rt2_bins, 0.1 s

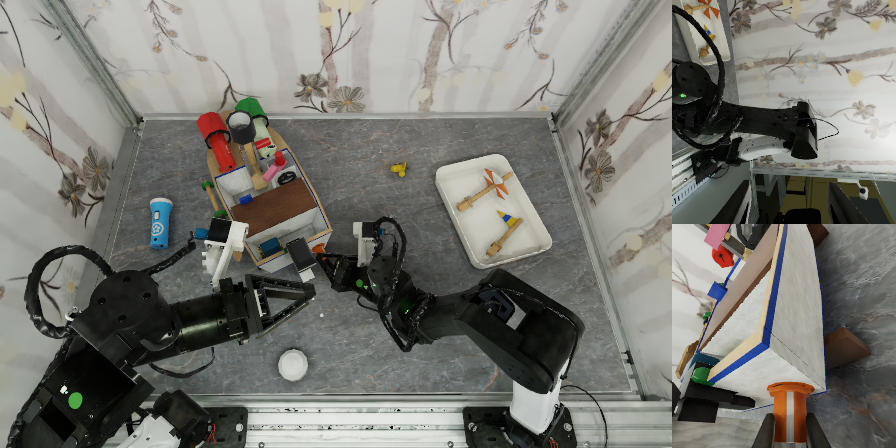R 320 59 64, 60 74 -30, 32 -57 -76, 20. L 142 79 377, 30 -94 -16, -11 -20 97, 54. Camera 2 36 858, 45 0 -89, 0 -100 0

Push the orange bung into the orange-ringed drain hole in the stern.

0 128 127 127 126 129 126 160 128 128 128 128 128 128 119
